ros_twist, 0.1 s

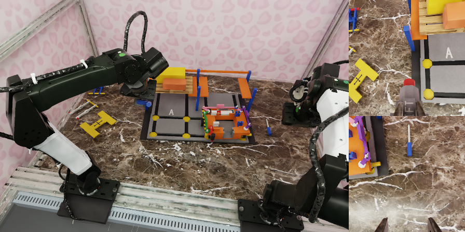R 239 -347 209, 41 -1 -91, -1 -100 1, 41. L 277 171 238, 60 16 -78, 9 -99 -14, 14. Camera -278 -32 746, 67 10 -74, 15 -99 0

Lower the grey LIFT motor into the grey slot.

right_twist: {linear: {x: 0.000, y: 0.000, z: 0.000}, angular: {x: 0.00, y: 0.00, z: 0.00}}
right_gripper: {position: 0.043}
left_twist: {linear: {x: 0.054, y: -0.114, z: 0.000}, angular: {x: 0.10, y: -0.23, z: 0.05}}
left_gripper: {position: 0.000}
